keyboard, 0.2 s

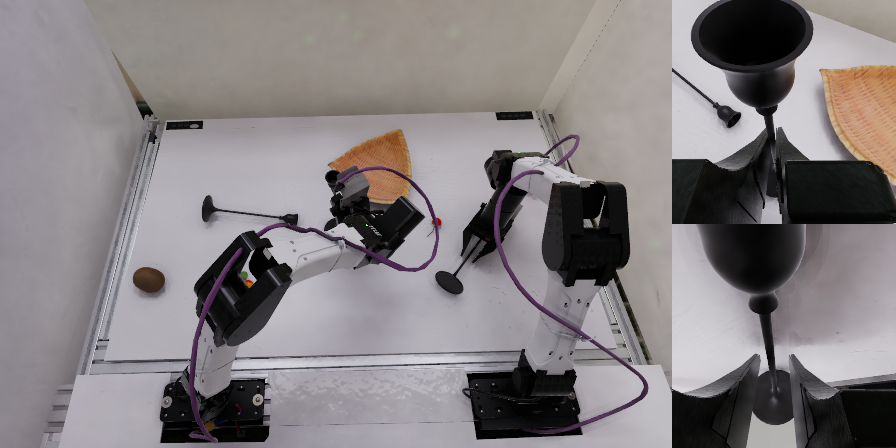R 297 866 414, -16 97 -20, 77 -1 -64, 27. L -21 743 484, -51 17 84, 85 -3 52, 6. Camera 888, -2 87 50, 100 2 0

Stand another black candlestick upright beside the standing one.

R> x27 L> f3 x6
